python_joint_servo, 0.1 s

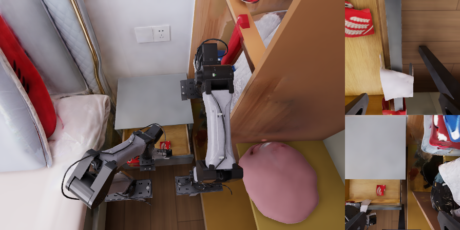R joints -2 81 110 -92 -1 -2, 280 -164 334, 45 1 -89, 1 -100 -1, 92. L joints -37 76 31 -46 1 53, 133 67 0, -3 3 -100, -100 0 3, 91. Camera -111 -44 903, 47 -2 -88, -8 -100 -2
right.servo_j([-0.036, 1.420, 1.928, -1.598, -0.015, -0.039])
right.gripper.move(0.092)
left.servo_j([-0.644, 1.326, 0.540, -0.809, 0.012, 0.931])
left.gripper.move(0.091)

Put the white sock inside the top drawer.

left.servo_j([-0.645, 1.394, 0.491, -0.663, 0.010, 0.929])
left.gripper.move(0.092)
